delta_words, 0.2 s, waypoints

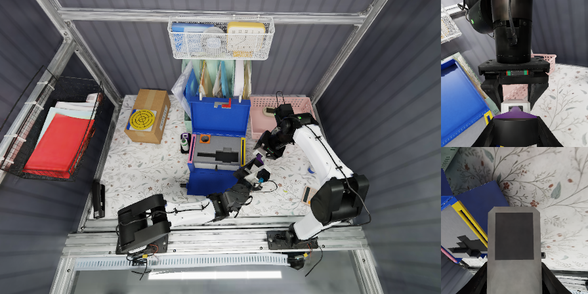R 179 697 340, -39 92 3, 77 35 -53, 50. L 150 648 264, 54 5 84, 76 38 -52, 41. Camera 850, 1 89 46, 100 -1 0

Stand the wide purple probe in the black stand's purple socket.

R right 10 down 7 away 21 tipaway 4 cw 1 tipright 2 close 41 L right 6 up 34 near 12 tipaway 2 cw 2 tipright 6 close 41
